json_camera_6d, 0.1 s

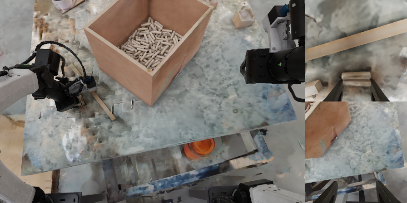R 241 -77 498, -5 -10 99, 100 -2 5, 60. L -274 -2 778, 22 27 94, 39 86 -33, 41. Camera 741, 2 -37 -93
{"right": {"position": [0.241, -0.077, 0.498], "rotation": [-0.012, -0.995, -0.096, 0.999, -0.017, 0.052], "gripper": 0.060}, "left": {"position": [-0.274, -0.002, 0.778], "rotation": [0.893, -0.442, -0.081, 0.394, 0.857, -0.333], "gripper": 0.041}}

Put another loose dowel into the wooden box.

{"right": {"position": [0.241, -0.077, 0.498], "rotation": [-0.012, -0.995, -0.095, 0.999, -0.017, 0.052], "gripper": 0.060}, "left": {"position": [-0.274, -0.002, 0.778], "rotation": [0.893, -0.442, -0.082, 0.394, 0.857, -0.333], "gripper": 0.032}}
